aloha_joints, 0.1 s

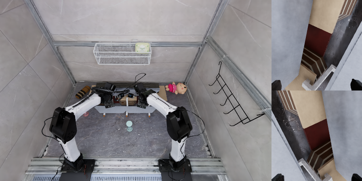R joints 31 108 87 -39 19 -50, 429 -120 136, 56 -6 -83, 80 -25 55, 88. L joints -27 106 84 -39 -18 55, 434 147 137, 56 6 -83, -80 -22 -55, 89. Camera -125 -53 888, 65 -1 -76, 0 -100 0
[-0.466, 1.843, 1.470, -0.673, -0.315, 0.956, 0.99, 0.539, 1.890, 1.514, -0.684, 0.338, -0.866, 0.99]

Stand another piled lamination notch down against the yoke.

[-0.447, 1.914, 1.606, -0.957, -0.211, 0.824, 1.00, 0.516, 1.955, 1.643, -0.962, 0.222, -0.746, 1.00]
